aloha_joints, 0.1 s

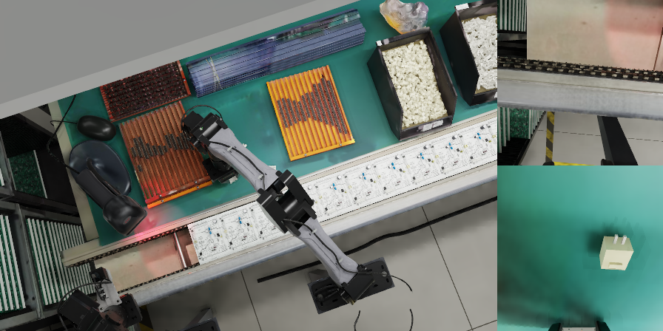R joints 26 149 131 -90 -4 14, 372 -30 15, -32 -6 -94, 19 -98 0, 23. L joints 36 58 42 -65 5 30, 142 320 104, 17 2 -99, 10 -100 0, 30. Camera 149 -5 1337, 18 -6 -98, -33 -94 0
[0.620, 1.005, 0.731, -1.137, 0.094, 0.527, 0.33, 0.457, 2.598, 2.285, -1.569, -0.076, 0.252, 0.25]

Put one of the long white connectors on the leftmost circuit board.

[0.620, 1.005, 0.731, -1.137, 0.094, 0.527, 0.33, 0.462, 2.510, 2.271, -1.584, -0.077, 0.259, 0.20]
